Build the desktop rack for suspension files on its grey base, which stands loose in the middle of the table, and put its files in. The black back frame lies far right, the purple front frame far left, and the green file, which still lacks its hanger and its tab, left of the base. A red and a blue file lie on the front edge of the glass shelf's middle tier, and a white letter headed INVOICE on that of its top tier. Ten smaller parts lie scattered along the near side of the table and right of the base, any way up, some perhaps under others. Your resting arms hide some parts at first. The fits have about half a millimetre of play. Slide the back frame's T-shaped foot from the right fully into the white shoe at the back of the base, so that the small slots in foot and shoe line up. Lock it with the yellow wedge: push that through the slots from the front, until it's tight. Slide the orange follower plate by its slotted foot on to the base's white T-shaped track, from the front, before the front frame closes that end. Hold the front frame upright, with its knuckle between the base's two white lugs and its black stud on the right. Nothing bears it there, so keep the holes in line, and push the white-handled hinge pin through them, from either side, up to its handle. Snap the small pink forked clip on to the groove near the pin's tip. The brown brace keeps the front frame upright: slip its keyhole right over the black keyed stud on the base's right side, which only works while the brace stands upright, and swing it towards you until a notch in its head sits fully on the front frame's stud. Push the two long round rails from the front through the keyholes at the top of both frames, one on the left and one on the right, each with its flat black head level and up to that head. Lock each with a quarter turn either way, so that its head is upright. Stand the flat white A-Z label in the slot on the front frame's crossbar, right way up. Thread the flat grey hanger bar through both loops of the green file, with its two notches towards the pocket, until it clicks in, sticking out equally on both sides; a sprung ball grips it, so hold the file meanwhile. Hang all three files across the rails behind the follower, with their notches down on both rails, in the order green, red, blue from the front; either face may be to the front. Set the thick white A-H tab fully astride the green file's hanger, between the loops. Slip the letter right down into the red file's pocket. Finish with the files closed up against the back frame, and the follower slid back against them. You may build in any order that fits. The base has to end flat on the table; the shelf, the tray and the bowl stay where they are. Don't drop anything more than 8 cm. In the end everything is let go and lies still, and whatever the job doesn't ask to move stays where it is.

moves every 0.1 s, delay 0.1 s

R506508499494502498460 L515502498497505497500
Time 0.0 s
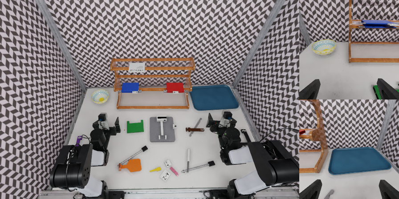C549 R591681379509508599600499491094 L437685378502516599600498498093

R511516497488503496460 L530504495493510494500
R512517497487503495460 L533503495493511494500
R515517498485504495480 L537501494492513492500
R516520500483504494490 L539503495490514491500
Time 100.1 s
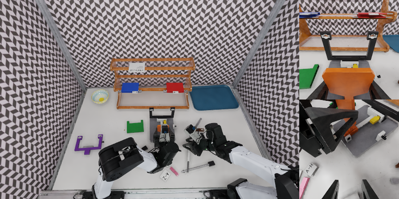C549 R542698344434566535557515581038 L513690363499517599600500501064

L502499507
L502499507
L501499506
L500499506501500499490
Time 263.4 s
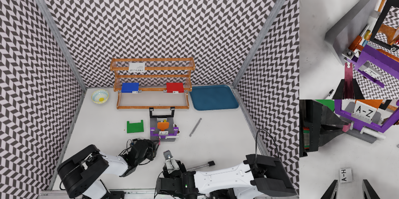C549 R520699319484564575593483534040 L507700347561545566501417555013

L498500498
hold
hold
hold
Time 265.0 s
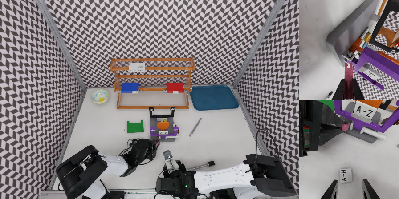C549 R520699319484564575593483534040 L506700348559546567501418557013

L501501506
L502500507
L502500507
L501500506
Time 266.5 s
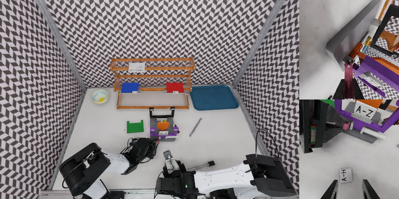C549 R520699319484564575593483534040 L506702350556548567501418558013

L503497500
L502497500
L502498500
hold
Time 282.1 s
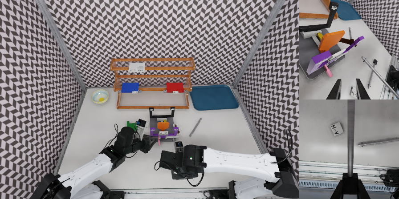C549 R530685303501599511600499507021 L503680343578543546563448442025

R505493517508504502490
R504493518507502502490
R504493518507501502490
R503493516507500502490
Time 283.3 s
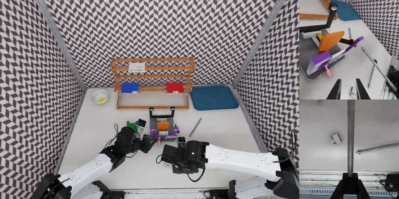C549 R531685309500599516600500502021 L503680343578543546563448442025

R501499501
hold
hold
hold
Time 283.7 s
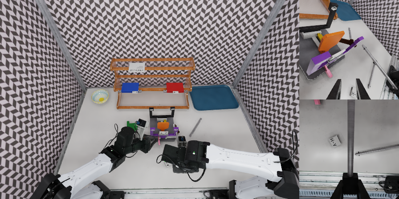C549 R531684309500598518600500503021 L503680343578543546563448442025

R500500502
R500500504500499500490
R500500504
R500500505
R500500505
R500500506
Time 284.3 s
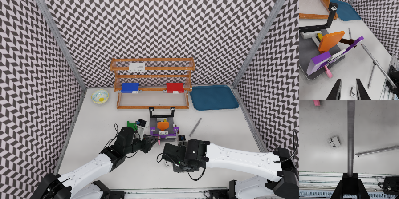C549 R532684311500598518600499503021 L503680343578543546563448442025

R499500504
R498500503
R497500501
R497500501
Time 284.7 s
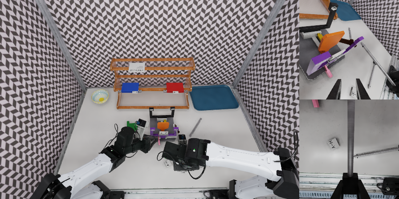C549 R532684312500598518600499504021 L503680343578543546563448442025

R497500501
R497500501
R498500501
R498500501
hold
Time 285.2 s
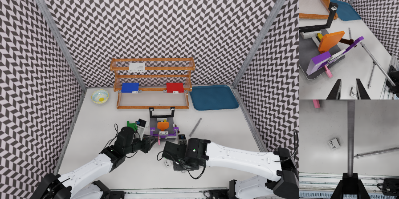C549 R532684312500598518600500504021 L503680343578543546563448442025

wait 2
R499500501
R500500502
R500500502
R499500502
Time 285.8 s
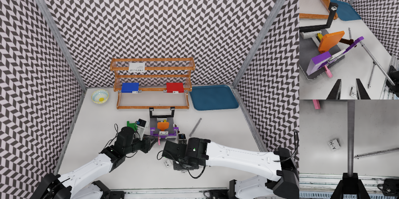C549 R532684312499598519600500504021 L503680343578543546563448442025

R498500502
R498500503
R498500503
R498500503
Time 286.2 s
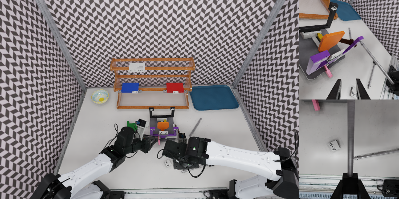C549 R532684313499598519600500504021 L503680343578543546563448442025

R497500502
R497500503
R497500503
R497501504
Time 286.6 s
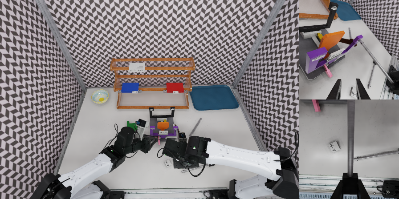C549 R532684314499598519600500504021 L503680343578543546563448442025

R498501504
R498501504
R499501505
R499502505
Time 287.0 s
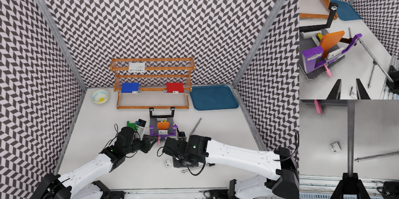C549 R531684315498598519600501505021 L503680343578543546563448442025

R499502506
R500503507
R500503508
R499501506
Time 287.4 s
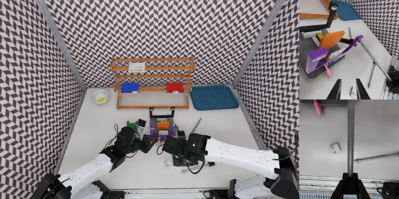C549 R532684316499598518600501505021 L503680343578543546563448442025

R499500504
R499500504
R499500504
R499500503
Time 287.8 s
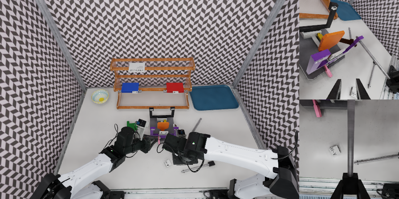C549 R532684318499598518600501504021 L503680343578543546563448442025

hold
hold
hold
hold
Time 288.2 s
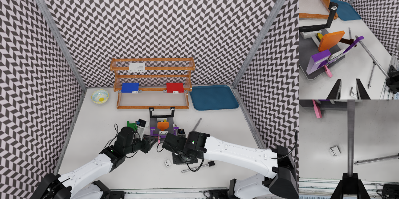C549 R531684318499598519600500504021 L503680343578543546563448442025

hold
hold
hold
R501500501
R501500504
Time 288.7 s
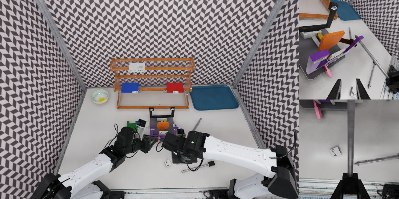C549 R531684319499598518600500504021 L503680343578543546563448442025

R500500506
R499500506
R499500506
R499500507
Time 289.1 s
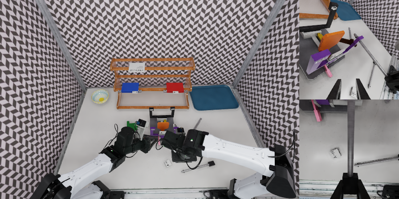C549 R531684320499598518600500503021 L503680343578543546563448442025

R500500508
R499500508
R499500508
R499500508
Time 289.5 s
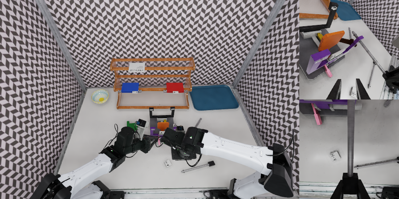C549 R531684323500598518600499503021 L503680343578543546563448442025

R499500508
R499500507
R499500506
R499500506
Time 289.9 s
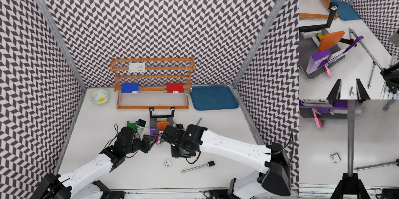C549 R531684325500598518600499504021 L503680343578543546563448442025

R499500505
R499500503
hold
hold
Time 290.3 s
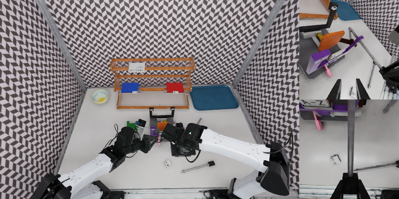C549 R531684326500598518600499504021 L503680343578543546563448442025

hold
R499500503
R499500504501498501490
R500501506
R501501506500498500490
R500501508
R499501510
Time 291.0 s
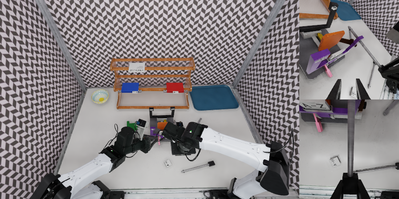C549 R531684328499598518600500505021 L503680343578543546563448442025

R499501512
R499501512
R499500512
R499500511
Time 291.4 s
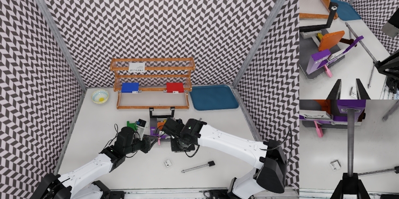C549 R531684332499598519600500505021 L503680343578543546563448442025

R499500511
R500501511
R499501512
R499501512
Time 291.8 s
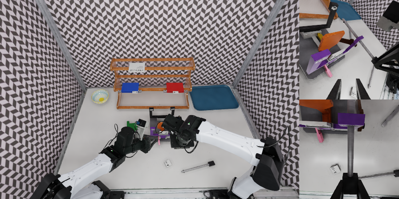C549 R531684336499598518600500505021 L503680343578543546563448442025

R499501512
R500501512
R500500511
R500500510
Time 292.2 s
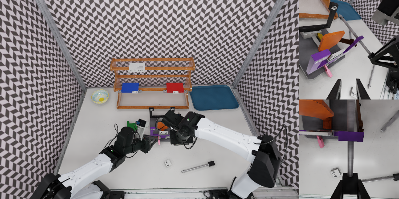C549 R531684340499598518600500505021 L503680343578543546563448442025

R500501508
R500501507
R500501506
R500501506500500500490
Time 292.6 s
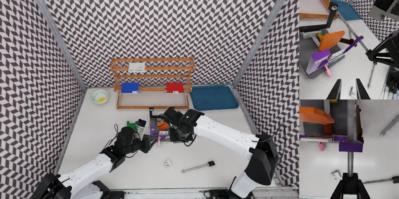C549 R531684343499598518600500505021 L503680343578543546563448442025

R500501506
R500501504
R500501503
hold
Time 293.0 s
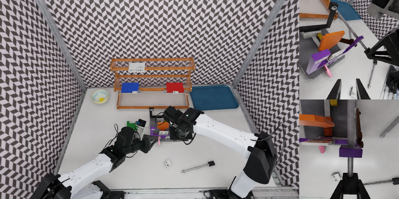C549 R530684344499598518600500505021 L503680343578543546563448442025

hold
R500500502
R501500502
R501500502
R501500502
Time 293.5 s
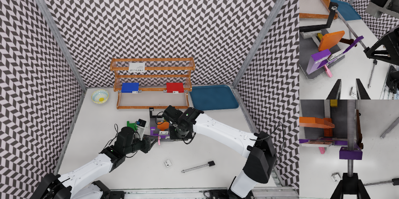C549 R530684345499598518600500505021 L503680343578543546563448442025

R500500502
R500500503
R500500503
R500500503
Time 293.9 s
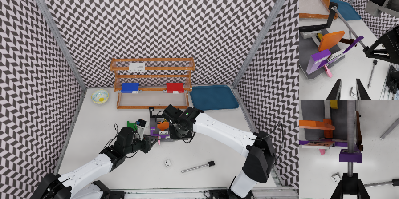C549 R530684346499598519600500505021 L503680343578543546563448442025

R500500502
R500500502500500499490
R500500502
R501500502
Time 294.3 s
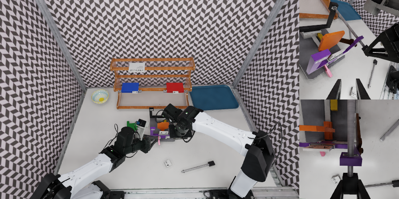C549 R530684347499598519600500505021 L503680343578543546563448442025

R501500502
R501500502
R500500503
R500500503
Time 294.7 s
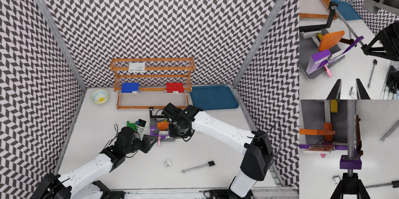C549 R530684348499598519600500505021 L503680343578543546563448442025

R501500503
R501500503
R501500502
R501500502
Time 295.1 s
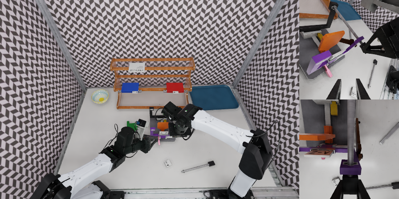C549 R530684349499598519600500504021 L503680343578543546563448442025

R501500502
R501500502
R500500502
R500500502
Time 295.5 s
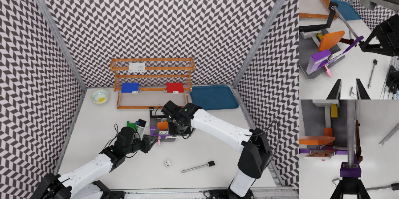C549 R530684351499598519600500504021 L503680343578543546563448442025

hold
hold
hold
hold
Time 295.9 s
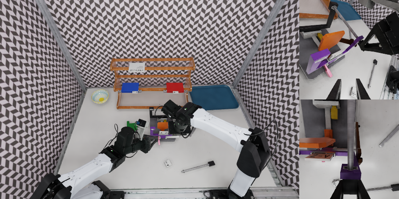C549 R530684351499598519600500504021 L503680343578543546563448442025

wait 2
R501500501
R501500503
R500500506
R500500507500501500490
R500500505
R500501504
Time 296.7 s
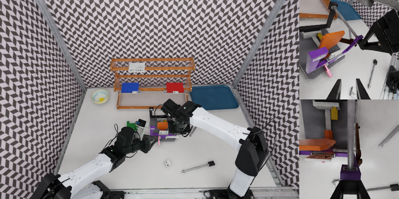C549 R530683352500598518600499505021 L503680343578543546563448442025

R501501504
R501501504
R501501504
R501501504
R501501504
R501501503
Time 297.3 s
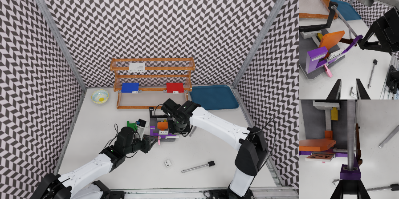C549 R530683353500598518600500504021 L503680343578543546563448442025

R501501503
R501501503
R501501503
R501501502
R502501502
R502501502
R502501502
R502501501
R502501501
R502501501
R502501502
R501500503
R501500504
R501501506
R501501505
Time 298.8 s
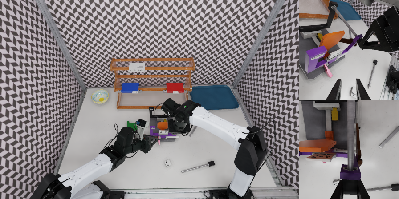C549 R530683353499598518600500504021 L503680343578543546563448442025

R501501505
R501501504
R501501504
R501501504
R501501504
R501501504
R501501504
R501501504
R501501504
R501501504
R501501504
R501501504
R491499505501499507490
R480497506501497515490
R479495506501497522490
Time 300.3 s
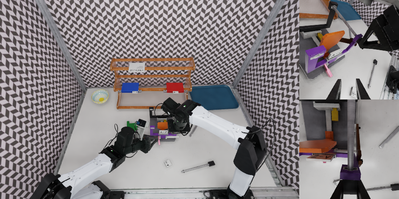C549 R529683353498599517600501504021 L503680343578543546563448442025

R478495505501496526490
R479494504502495529490
R478492504503494531490
R479490504503494532490
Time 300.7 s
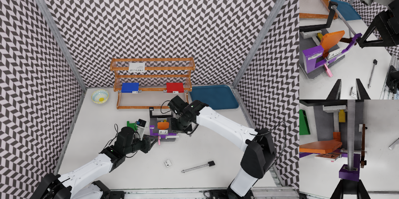C549 R529683354480597515598520502021 L503680343578543546563448442025

R480489504503494533490
R480487504504493533490
R481486503505494533490
R482484504506494533490
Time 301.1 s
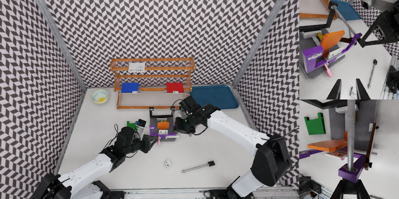C549 R528683354456589514590544502021 L503680343578543546563448442025

R483482504506494533490
R483481504506494532490
R484479505507495532490
R485477505508495532490
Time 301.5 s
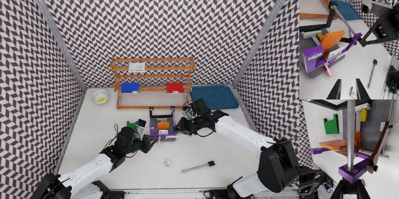C549 R528682354434574513575566501021 L503680343578543546563448442025

R486475505508496533490
R487472506509496533490
R488470507510496533490
R490466508512496533490
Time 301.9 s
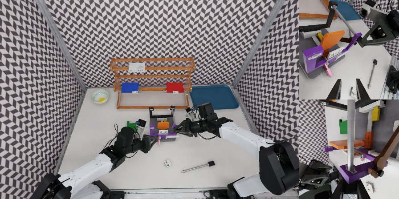C549 R528682354417554512555584501021 L503680343578543546563448442025

R491462509513497533490
R493462507514497532490
R496462506514497530490
R498464503514498527490
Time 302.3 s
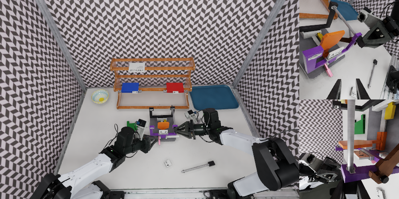C549 R528682354406530513530595500021 L503680343578543546563448442025

R499467501513498524490
R500472500511499521490
R500477498509499518490
R500482498507500513490
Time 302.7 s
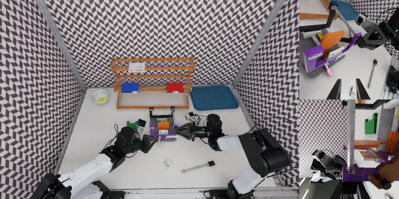C549 R528682354401511512511599500021 L503680343578543546563448442025

R500485499505500509490
R500488499504500506490
R500492499503500504490
R500495499502500503490
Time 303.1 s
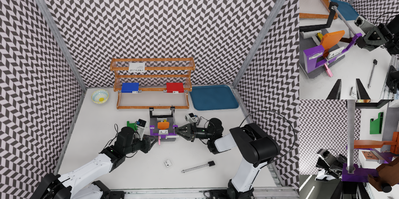C549 R528682354401503512503600500021 L503680343578543546563448442025

R500497499501500502490
R500500499500501501490
hold
hold
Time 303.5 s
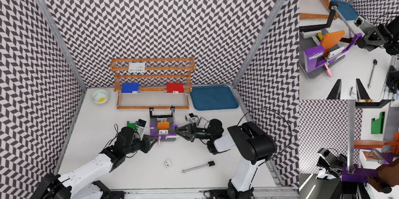C549 R528682354401502512502600501021 L503680343578543546563448442025

hold
hold
hold
hold
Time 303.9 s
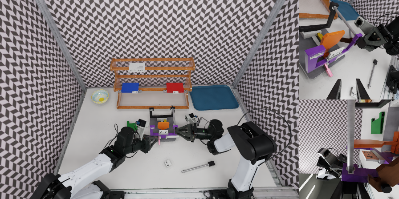C549 R528682353401502512502600501021 L503680343578543546563448442025

hold
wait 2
R500500500500500500514
R500500500500500500512
R505500500500500500510
